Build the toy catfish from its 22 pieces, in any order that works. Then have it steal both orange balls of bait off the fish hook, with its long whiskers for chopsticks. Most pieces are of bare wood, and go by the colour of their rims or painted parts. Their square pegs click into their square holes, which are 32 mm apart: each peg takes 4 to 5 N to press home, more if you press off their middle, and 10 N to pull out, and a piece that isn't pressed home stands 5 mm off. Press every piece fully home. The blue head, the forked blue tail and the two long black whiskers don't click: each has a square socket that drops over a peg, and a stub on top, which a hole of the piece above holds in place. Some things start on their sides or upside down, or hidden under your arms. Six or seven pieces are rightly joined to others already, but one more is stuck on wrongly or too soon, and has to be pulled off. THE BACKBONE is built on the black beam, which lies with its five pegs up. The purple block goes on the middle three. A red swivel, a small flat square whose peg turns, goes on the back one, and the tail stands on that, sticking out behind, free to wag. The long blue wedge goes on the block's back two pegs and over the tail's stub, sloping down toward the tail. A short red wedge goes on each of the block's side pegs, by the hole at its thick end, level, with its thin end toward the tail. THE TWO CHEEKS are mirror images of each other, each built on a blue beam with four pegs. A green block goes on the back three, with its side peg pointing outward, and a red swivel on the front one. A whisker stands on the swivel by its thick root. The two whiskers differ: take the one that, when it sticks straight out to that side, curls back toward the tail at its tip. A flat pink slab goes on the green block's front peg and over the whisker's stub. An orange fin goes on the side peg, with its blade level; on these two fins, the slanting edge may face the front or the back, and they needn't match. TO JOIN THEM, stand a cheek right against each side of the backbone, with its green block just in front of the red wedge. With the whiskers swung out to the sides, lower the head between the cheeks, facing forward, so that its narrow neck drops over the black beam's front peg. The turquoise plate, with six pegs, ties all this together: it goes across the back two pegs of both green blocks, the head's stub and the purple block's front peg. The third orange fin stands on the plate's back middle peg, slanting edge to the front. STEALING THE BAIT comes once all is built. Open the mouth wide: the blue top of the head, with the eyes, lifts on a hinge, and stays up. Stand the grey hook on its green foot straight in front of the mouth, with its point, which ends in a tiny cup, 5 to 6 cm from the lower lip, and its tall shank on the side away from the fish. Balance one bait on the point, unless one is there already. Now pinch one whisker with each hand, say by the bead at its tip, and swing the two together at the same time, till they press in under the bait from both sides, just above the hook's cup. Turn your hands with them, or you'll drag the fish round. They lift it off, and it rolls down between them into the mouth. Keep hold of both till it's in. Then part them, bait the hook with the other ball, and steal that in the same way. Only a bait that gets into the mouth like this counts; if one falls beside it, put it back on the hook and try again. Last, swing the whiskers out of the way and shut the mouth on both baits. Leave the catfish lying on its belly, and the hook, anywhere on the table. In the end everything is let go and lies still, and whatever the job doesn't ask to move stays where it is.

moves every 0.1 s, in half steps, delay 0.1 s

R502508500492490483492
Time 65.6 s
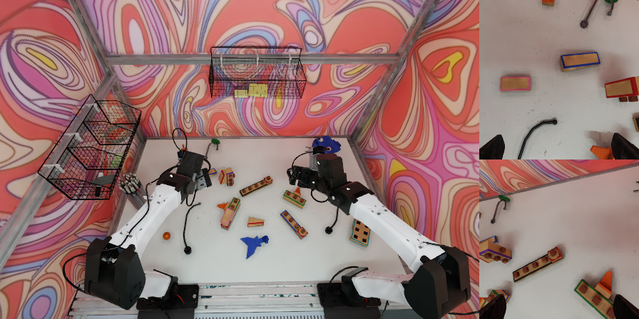C551 R553671375471561573594532510092 L454681369487579560595492531092

R504518502484480468492
R506532501474464449485
R508542497469454439489
R513554488462444436484
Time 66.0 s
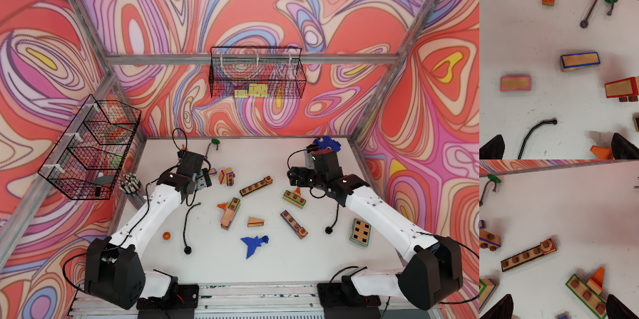C551 R553675376475573563597516520075 L454681369487579560595492531092

R518564482456438435489
R522566479452434437484
R521566475449430442489
R523566471446426448483
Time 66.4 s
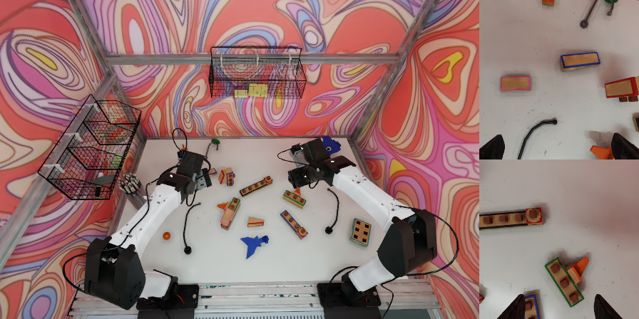C551 R554685376485590540588494547054 L454681369487579560595492531092

R525564469442424454489
R526564467443428462486
R524564465444432470491
R520564461457452481495
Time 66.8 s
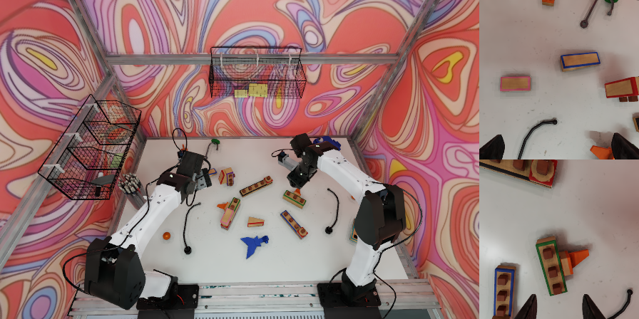C551 R556696376496599513566493575035 L454681369487579560595492531092

R516564464471470489500
R512540468481484496500
R510524479488492497500
R505510489492494501500
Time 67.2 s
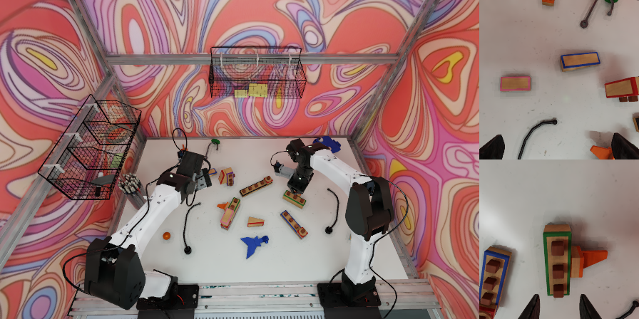C551 R557703373500600503556497583035 L454681369487579560595492531092

R505508489492498501500
R505508489492498501500
R507508487490498501500
R507508487490500501500
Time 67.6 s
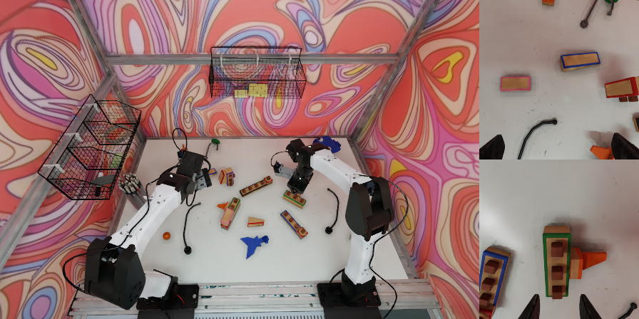C551 R557703373500600504555497583035 L454681369487579560595492531092

R507508487490500499500
R505508487492500499500
R505508487492500499500
R505508487492500499500
R505508487492500499500
R505508487492500499500
R507524487490500499500
R509536487490502499500
R509538489492502499500
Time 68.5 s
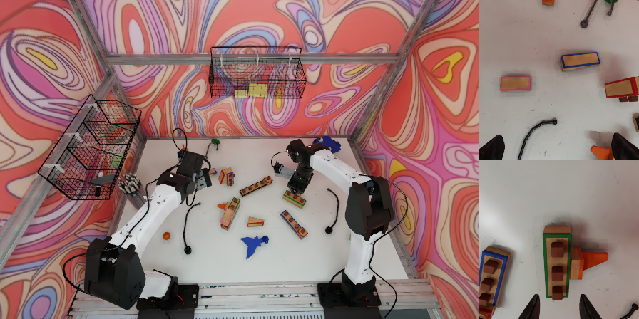C551 R558705372500600501555499583035 L454681369487579560595492531092

R505534495
R500526504
R499524506
R499522506
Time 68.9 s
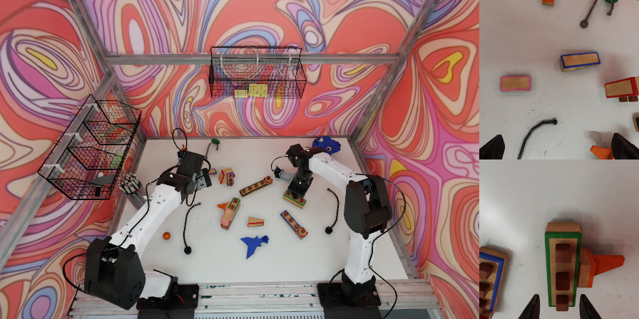C551 R558710371501600499556500583035 L454681369487579560595492531092

R500518504
R500516504
R500518504
R500520504
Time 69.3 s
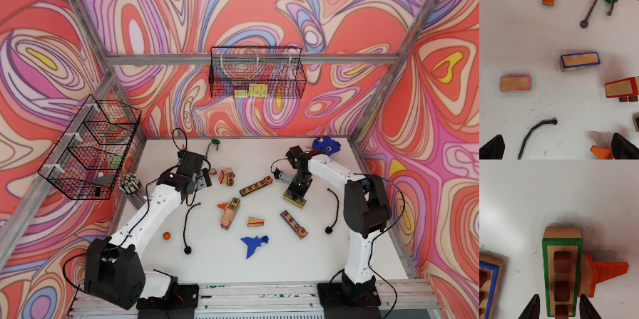C551 R558713371501600500556500583035 L454681369487579560595492531092

R500516502
R500510504
R500504504
hold
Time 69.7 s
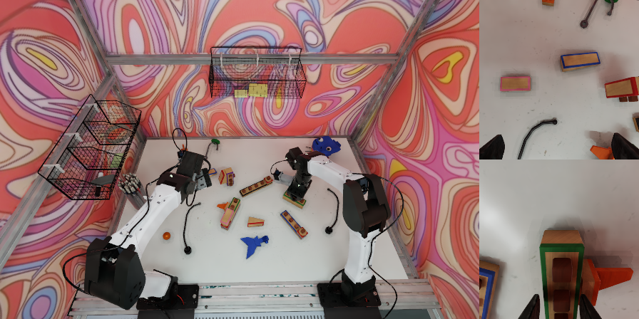C551 R558714371501600500556500583035 L454681369487579560595492531092

hold
hold
R500502500500500500465
R500502500500500500465
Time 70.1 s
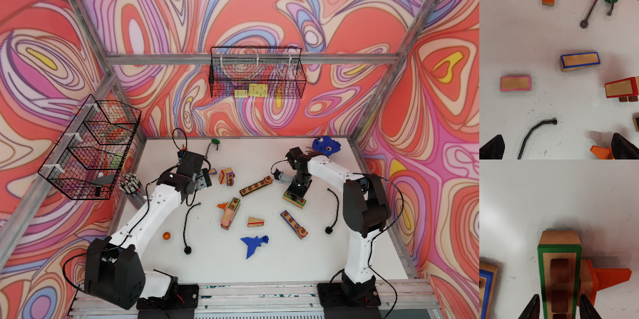C551 R559714372501600500556500583015 L454681369487579560595492531092

R498500498500498500486
R498500498500498500488
R500500498500500500488
R500500498500500500488
R498468504502500502490
R497436508506500503490
R492418481504510502490
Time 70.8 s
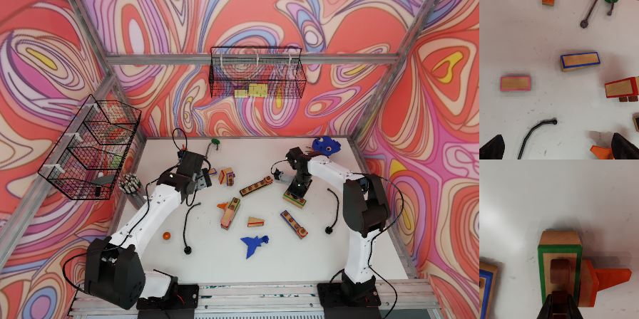C551 R559713372501600499556500583013 L454681369487579560595492531092

R487406455504518502490
R475406406502538502490
R461408372502554502490
R458432364500556502490
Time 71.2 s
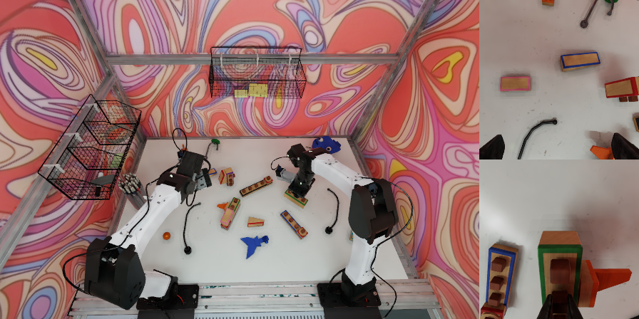C551 R556702363500600501566499575013 L454681369487579560595492531092

R464452379500556502490
R482492430500544500490
R492522467500532500490
R497524492500520500490
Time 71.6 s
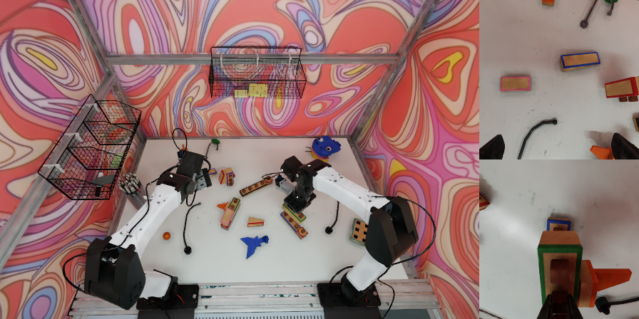C551 R552700347501600498579501561013 L454681369487579560595492531092

R494514503502512500490
R491500509504506502490
R493498507504504502490
R495494505
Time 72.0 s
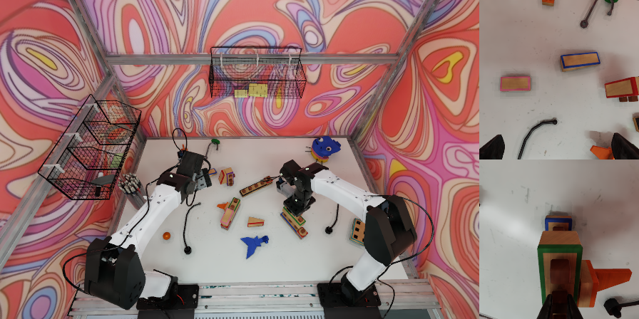C551 R552703347501600498581501558013 L454681369487579560595492531092

R494492503
R494492503
R496492502
R496492502
R496492502
R494492503
R494492501
R496492502
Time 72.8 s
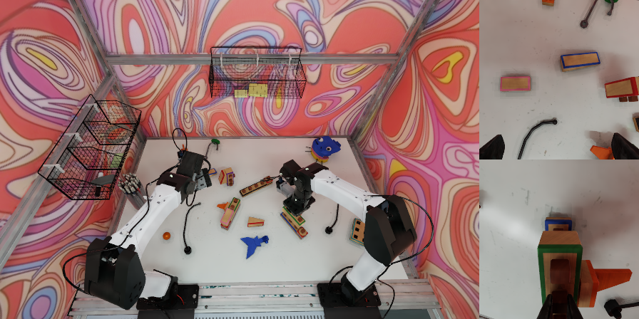C551 R552703348500600498582501558013 L454681369487579560595492531092

R496492502
R496492502
R496500502
R496506500
R496508500
R498512498
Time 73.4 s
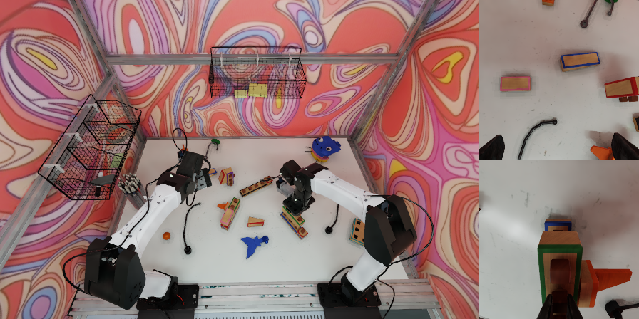C551 R552704348500600498582501557013 L454681369487579560595492531092

R496514500
R496514500
R496510500
R496506500
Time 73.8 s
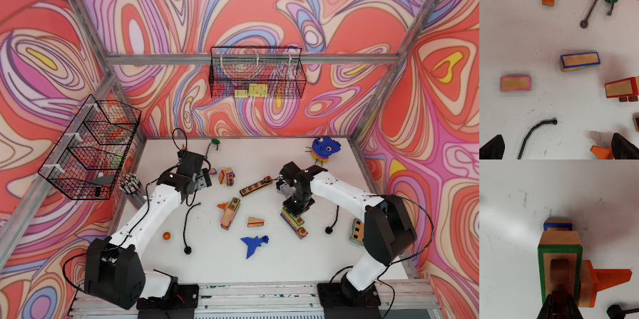C551 R552705348500600499582501557013 L454681369487579560595492531092

R496504498
R498504498
R498504496
R498502498
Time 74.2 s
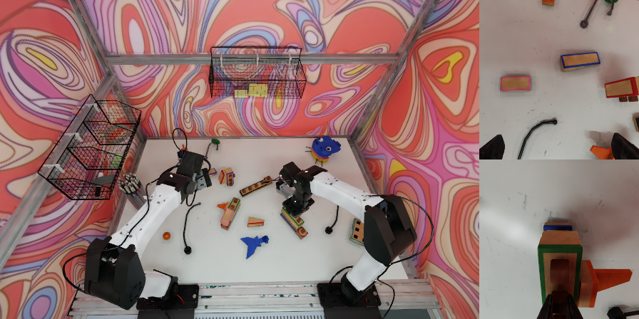C551 R551706348500600499582501557013 L454681369487579560595492531092

hold
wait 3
R498502496
R500502496
hold
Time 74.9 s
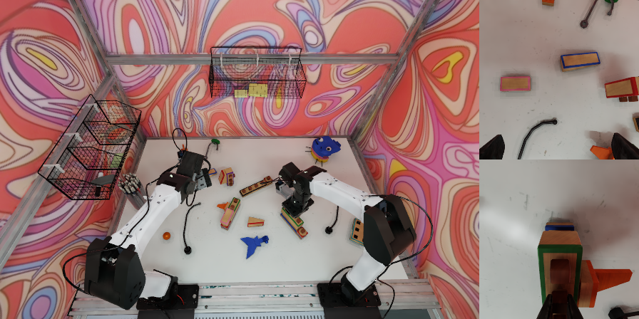C551 R551706348500600499582501557013 L454681369487579560595492531092

hold
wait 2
R502506498
R502510498498500498490
R500510498
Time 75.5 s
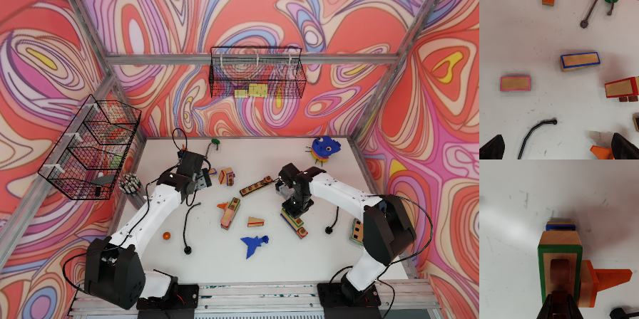C551 R551707347500600499582501557013 L454681369487579560595492531092

R500510500496500496490
R500512500496500496490
R500512498494500497490
R500506500
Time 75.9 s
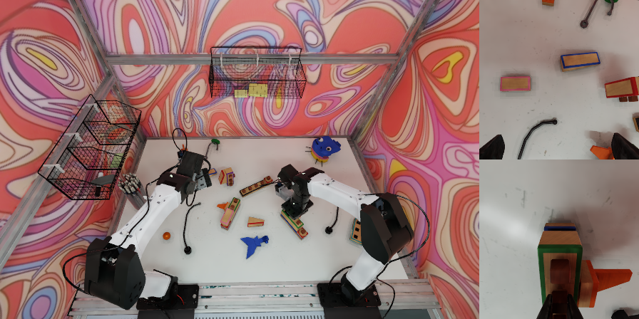C551 R551709347501600497582501557013 L454681369487579560595492531092

hold
hold
hold
hold
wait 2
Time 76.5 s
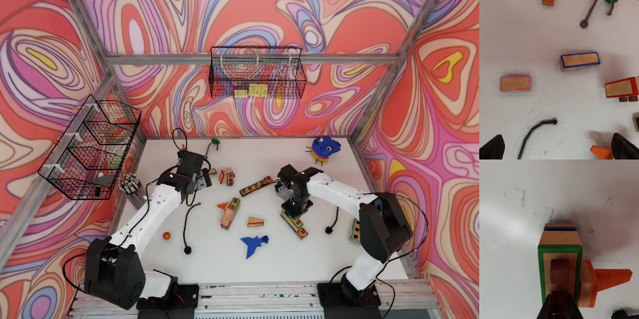C551 R551709347502600496582501557013 L454681369487579560595492531092

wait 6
R502508498502500504490
R502512496507500507490
R507520491504500504490
R508524485498500500490
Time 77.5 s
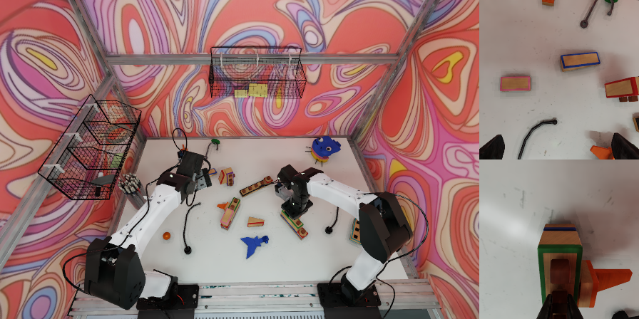C551 R551709347500600499582500557013 L454681369487579560595492531092

R512532480494500497490
R515538476489500493490
R519544472485500492490
R520546467483500492490
